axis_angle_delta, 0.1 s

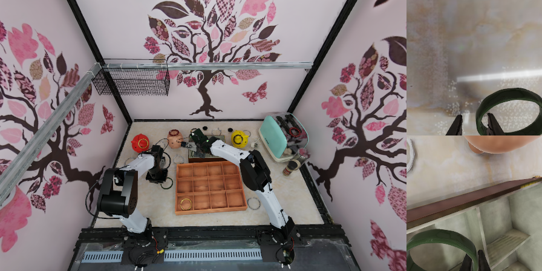R 456 69 55, 51 23 -83, 86 -21 47, 7. L 264 278 19, 0 0 -100, -10 -100 0, 26. Camera -123 47 883, 64 -1 -77, -1 -100 0

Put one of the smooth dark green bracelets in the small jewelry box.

right position: 0.1 0.1 -0.7; rotation: 0.53 0.02 0.85 0.5; gripper: 0.0
left position: -0.5 -0.1 -0.8; rotation: -0.04 1.00 0.07 0.6; gripper: 2.6
